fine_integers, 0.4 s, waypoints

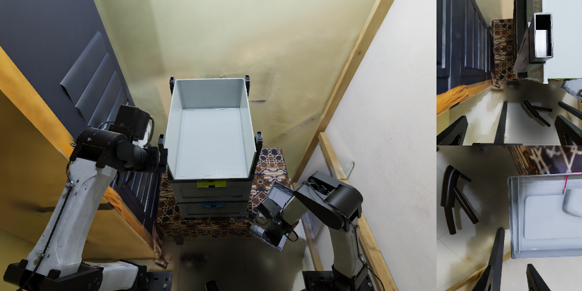R 194 -152 125, 4 8 -100, 83 -56 -1, 38. L 277 267 558, 45 2 -89, 1 -100 -2, 95. Camera -94 55 1103, 62 1 -78, 0 -100 -1
19420,-15153,12484,-27299,-14434,-1044,3760,27720,26734,55802,-30375,-33,-7262,9460

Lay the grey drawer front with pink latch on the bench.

20367,-14280,2952,-27234,-14796,-735,3796,27715,26746,55814,-30371,-40,-7266,9460
